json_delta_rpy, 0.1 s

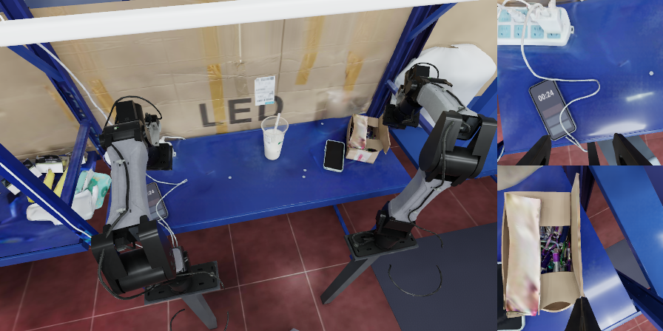R 333 -467 155, 34 -21 -92, -46 -89 3, 0. L 278 321 212, 45 -6 -89, -14 -99 -1, 59. Camera -248 159 815, 61 -12 -79, -19 -98 -1

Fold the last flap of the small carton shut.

{"right": {"position": {"x": -3.3, "y": -11.2, "z": -2.8}, "rotation": {"roll": -0.2, "pitch": 0.1, "yaw": 1.2}}, "left": {"grip": 0.65}}
